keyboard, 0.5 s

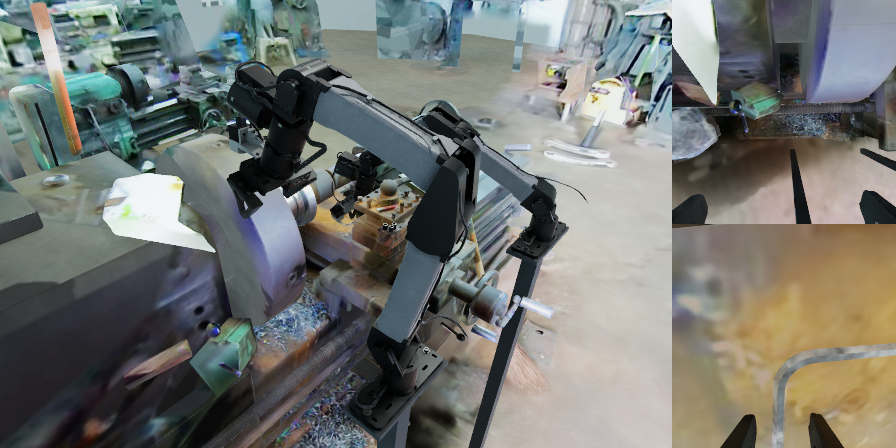R 62 804 1229, -16 97 16, -63 -23 74, 33. L -122 402 672, -32 90 30, 69 1 72, 92. Camera 1787, 0 56 83, 100 0 0

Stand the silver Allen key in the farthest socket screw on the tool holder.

R> a9 r21 w4 i1 j2 x18
